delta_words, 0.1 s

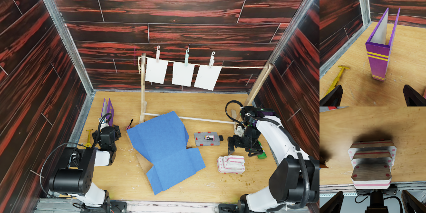R 370 745 317, -4 98 -19, 99 1 -13, 90. L -301 806 485, -39 41 83, 92 7 39, 91. Camera 893, 0 78 63, 100 0 0

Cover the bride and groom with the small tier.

R down 4 tipnear 1 ccw 2 open 1 L right 0 open 1
